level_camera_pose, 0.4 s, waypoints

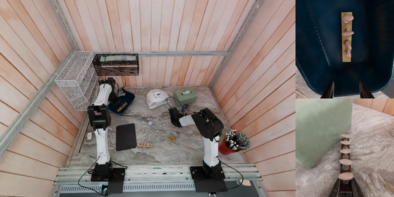R 303 846 553, 58 42 69, 76 2 -65, 17. L -258 772 585, 5 100 7, 78 0 -62, 38. Camera 871, 0 77 64, 100 0 0
R576712388558542569576502435017 L435693396505600507578500438038

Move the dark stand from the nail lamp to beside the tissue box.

R577714389562540568574501432000
